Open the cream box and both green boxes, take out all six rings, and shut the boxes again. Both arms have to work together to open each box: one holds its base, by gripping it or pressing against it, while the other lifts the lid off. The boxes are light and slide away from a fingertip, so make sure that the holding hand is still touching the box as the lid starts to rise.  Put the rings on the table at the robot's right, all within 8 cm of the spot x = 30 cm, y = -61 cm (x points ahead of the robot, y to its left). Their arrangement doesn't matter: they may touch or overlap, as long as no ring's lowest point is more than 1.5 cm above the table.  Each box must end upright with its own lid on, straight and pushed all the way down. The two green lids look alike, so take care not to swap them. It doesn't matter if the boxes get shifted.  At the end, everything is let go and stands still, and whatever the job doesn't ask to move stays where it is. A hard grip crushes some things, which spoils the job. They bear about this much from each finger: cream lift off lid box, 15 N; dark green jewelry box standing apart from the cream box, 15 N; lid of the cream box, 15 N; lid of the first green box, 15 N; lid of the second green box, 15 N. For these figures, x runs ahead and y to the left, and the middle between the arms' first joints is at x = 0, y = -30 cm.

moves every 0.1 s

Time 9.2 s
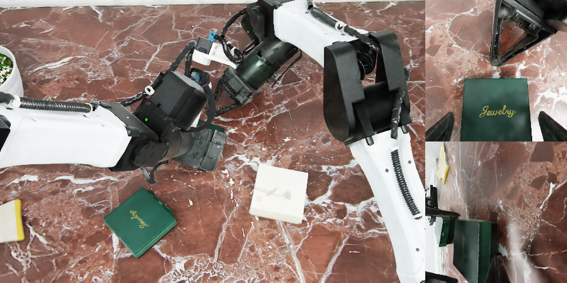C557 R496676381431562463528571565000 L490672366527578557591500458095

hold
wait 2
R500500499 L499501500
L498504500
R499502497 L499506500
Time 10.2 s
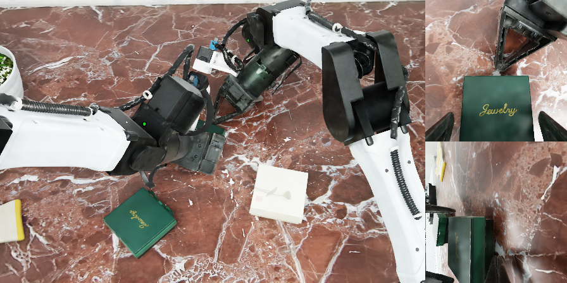C557 R497681378432562461530573562000 L490673366527577558591500458095

R494502496 L501515503
R493497497503500501500 L501516502
R493495497504500501500 L500515501
R493495496504500501500 L499513501
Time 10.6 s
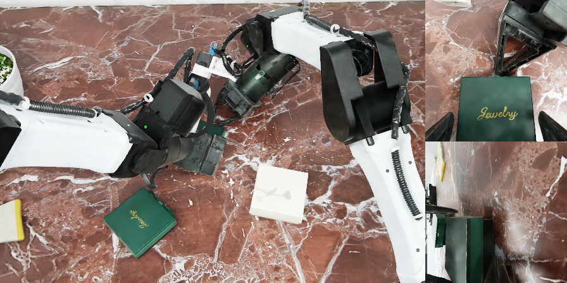C557 R496682377431560461529574561000 L490675366527577558591500458095

R493495494504499500500 L499511501
R494495496504499500500 L499510501
R495495497504499499500 L499511500
R497495498504499499500 L499511500
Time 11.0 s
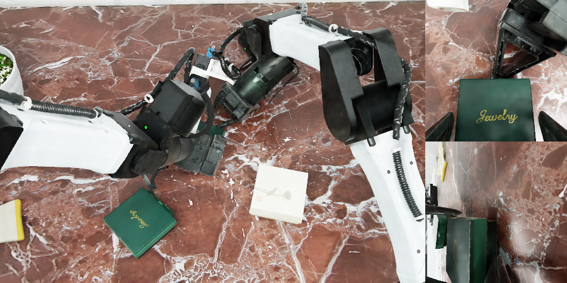C557 R495682376430560461529574561000 L490676366527577558591500458095

R497495499504500499500 L499509500
R497495499504499499500 L499505500
R498495499504499499500
R498495499504499499500
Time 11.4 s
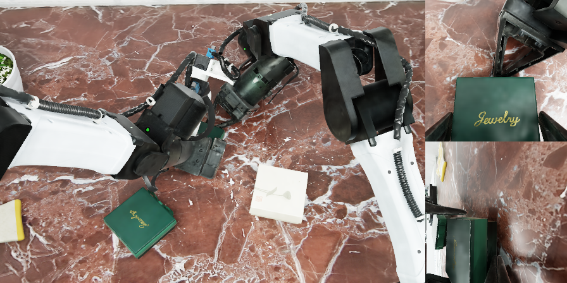C557 R495682375430560461529573562000 L490677366527577557591500458095

R498495500503499499500
R499495501
R500495502
R500495503
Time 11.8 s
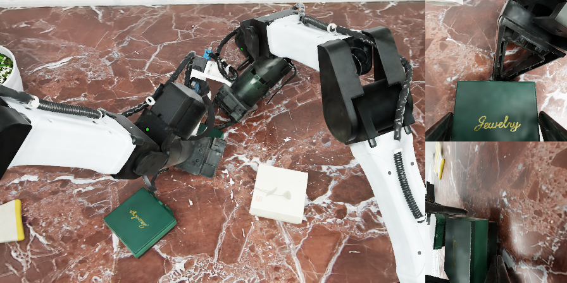C557 R494682375432562461529572563000 L490677366527577557591500458095

R500495503
R500495503
R500495502
R500495502
R500496502
R500496502
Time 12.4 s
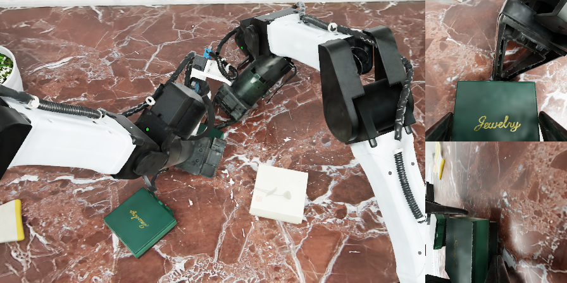C557 R494681375432562462529571564000 L490677366527577557591500458095

R500497502
R499498501
R499498501
hold
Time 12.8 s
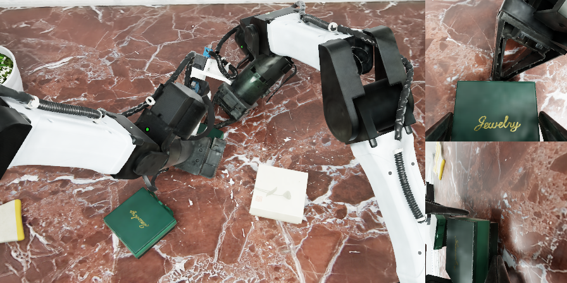C557 R494681375432562462529571564000 L490677366527577557591500458095

hold
hold
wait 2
R500500498 L500500500499500500495
R499500497 L500500500499500500495
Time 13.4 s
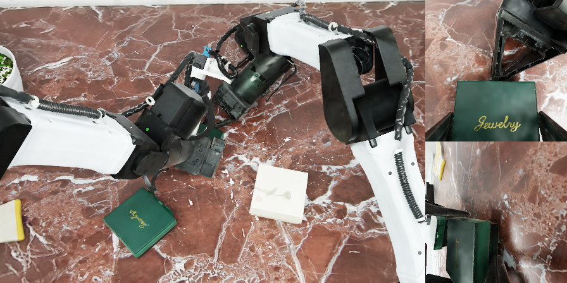C557 R494681375432562462529571564000 L490677366527577557591500458092

R499500497 L500500500499500500495
R499500496 L500500500499500500495
R500500497 L500501500499500500495
R500500497 L501500500500500499495
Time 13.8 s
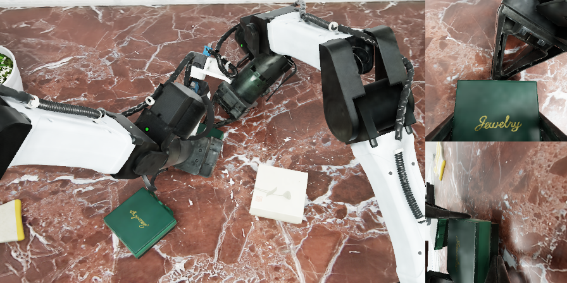C557 R494680375432562462529571565000 L490678366527578557591500458085

R500501497 L501500500500500499495
R500502497
R500502497
hold
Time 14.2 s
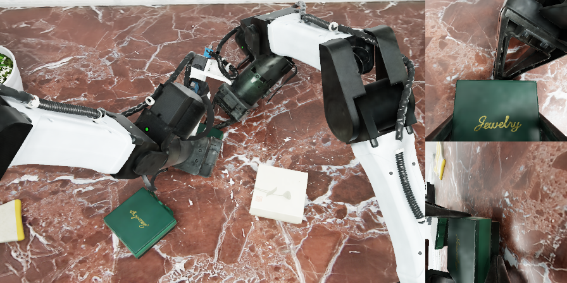C557 R495681375432562462529571564000 L490678366527578557591500458084

L501499500500500499508
hold
hold
hold
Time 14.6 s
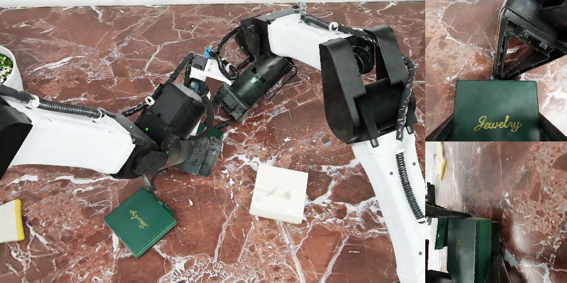C557 R494681375431562462529571564000 L490678366527578557591499458084

hold
R499500500
R499500499
L500498500
R499500498 L500496500
R499500498 L500494500499500501500
R499500498 L500492500
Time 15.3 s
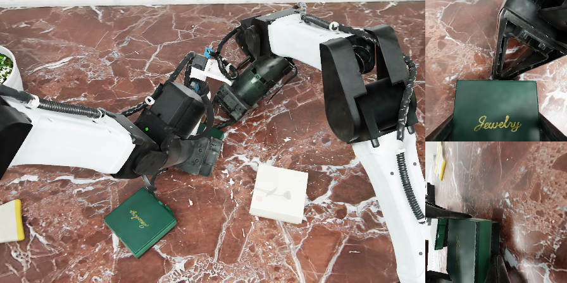C557 R494681375431562462529571564000 L490678366527578556590499457084

R499500499 L500488500497500502500
L500485501497500502500
R500500501 L500481501499500501500
R501500503 L499479501502499499500
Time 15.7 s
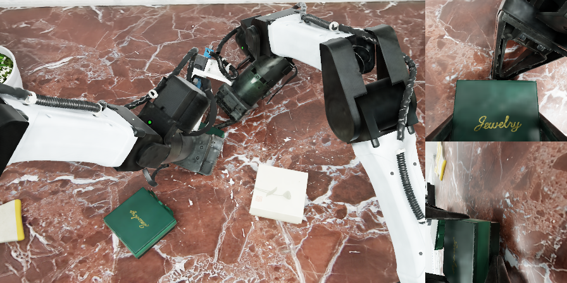C557 R494681375431562462529571564000 L490677366526580554590500457084

R501500505 L499475501503499498500
R502500507 L500472502505499498500
R504501507 L499474501504499499500
R506504506 L499477501
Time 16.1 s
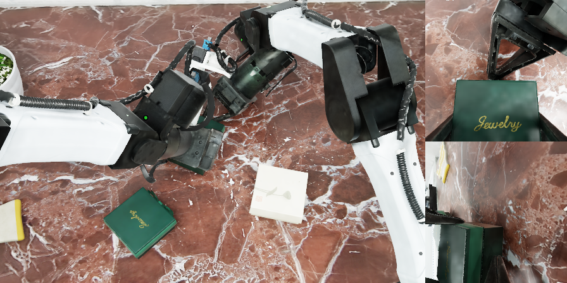C557 R493677377431562464528570566000 L490672366527579555590499457084

R506508503 L499482501
R505513501497500499500 L499484501
R506517499496500498500 L501485502
R506519499496500498500 L501484503503499499500
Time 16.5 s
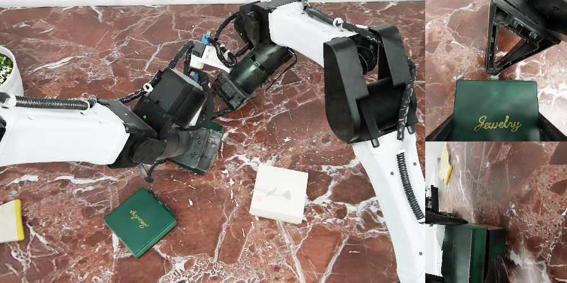C557 R493675377430562464528569567000 L489672365527580555590499457084

R506519499496500498500 L501484504503499499500
R506518499496500498500 L501484504503499499500
R506516499497500499500 L502485504503499499500
R504510500 L501490502
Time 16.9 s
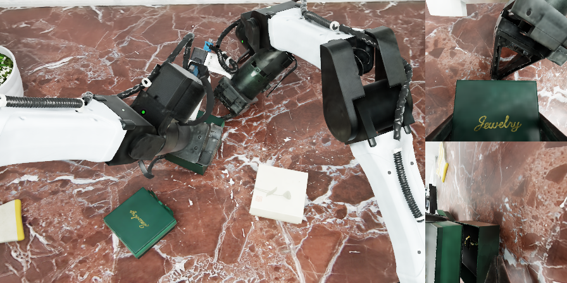C557 R495679377431562462529571564000 L490668366527578557590499457084

R502503501 L499497501
L498502499
L499503499
L500502499
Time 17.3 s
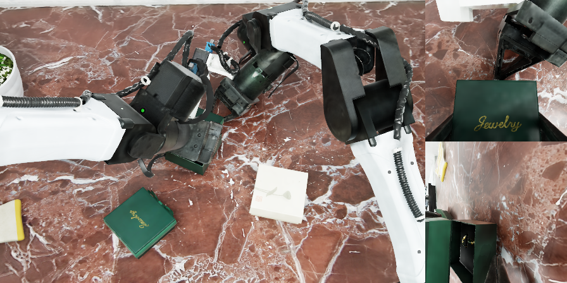C557 R495679377431562462528571564000 L490667366527578557591500458084

hold
L500502500
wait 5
R500480502501503497500 L491489494
R501461504503505493500 L482477488
R501437501507513484500 L461470473
R501415499513519477500 L443470461
